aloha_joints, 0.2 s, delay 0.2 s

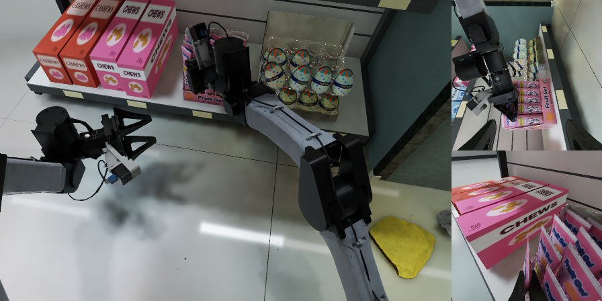R joints 27 142 123 3 -10 -2, 620 33 126, 77 58 -27, 60 -80 -1, 7. L joints -4 118 56 57 68 94, 439 123 84, 31 -95 -3, -2 3 -100, 76. Camera 9 -17 641, 56 -5 -83, -3 -100 4
[-0.070, 2.061, 0.985, 0.995, 1.181, 1.640, 0.82, 0.463, 2.471, 2.146, 0.045, -0.174, -0.043, 0.07]

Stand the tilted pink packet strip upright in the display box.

[-0.070, 2.061, 0.985, 0.995, 1.181, 1.640, 0.82, 0.466, 2.471, 2.144, 0.043, -0.168, -0.048, 0.24]
